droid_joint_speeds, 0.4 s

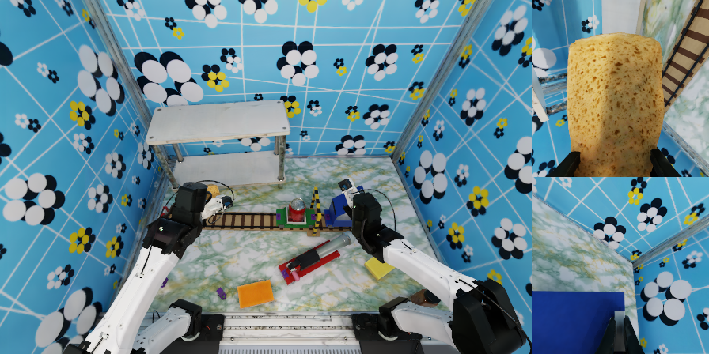R joints 22 70 37 9 39 -32, 370 -265 207, 90 -31 -31, -1 -72 70, 9. L joints -18 58 62 -45 -29 70, 297 296 273, 77 27 -58, -57 -14 -81, 55. Camera -115 62 894, 64 1 -77, 0 -100 -1

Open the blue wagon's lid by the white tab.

[0.44, 0.33, 0.10, 0.70, 0.62, -1.11, 0.97, 0.00, 0.00, 0.00, 0.00, 0.00, 0.00, 0.49]
